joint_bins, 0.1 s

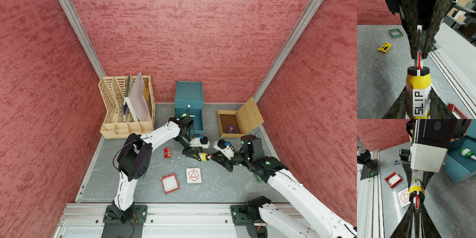R joints 19 55 39 -29 -41 -28, 216 -118 174, 29 78 -55, 91 -40 -9, 13. L joints -38 120 96 -62 57 70, 236 -61 134, -50 -68 -53, -86 45 23, 38. Camera -47 59 799, 63 -1 -78, 0 -100 1

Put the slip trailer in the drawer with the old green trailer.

128 128 128 127 128 133 0 128 128 128 128 128 128 0
